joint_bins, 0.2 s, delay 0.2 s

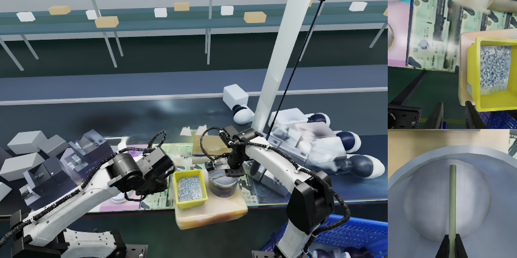R joints 31 100 90 -74 -6 -70, 285 -118 157, 3 15 -99, 98 18 6, 6. L joints -51 70 78 -80 -15 -61, 184 154 237, 39 -6 -92, 19 -97 15, 24. Camera -129 -4 849, 70 5 -71, 5 -100 -2

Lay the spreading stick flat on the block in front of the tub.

125 129 131 125 124 126 0 128 128 128 128 128 128 69
